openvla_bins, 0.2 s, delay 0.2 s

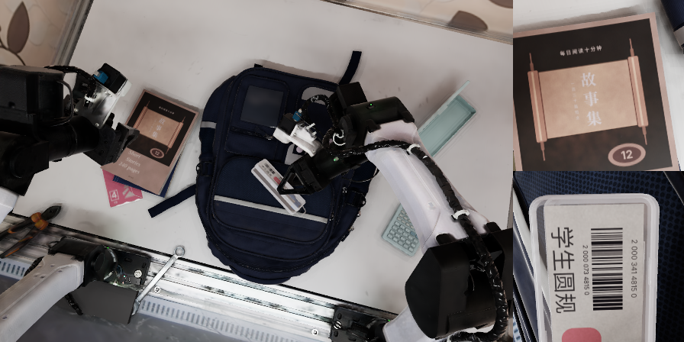R 63 26 652, -68 42 60, 51 -31 80, 40. L -249 -82 602, 28 -25 93, 83 55 -10, 53. Camera 749, 0 -17 -99

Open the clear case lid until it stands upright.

128 128 128 128 128 128 102 128 128 128 128 128 128 147
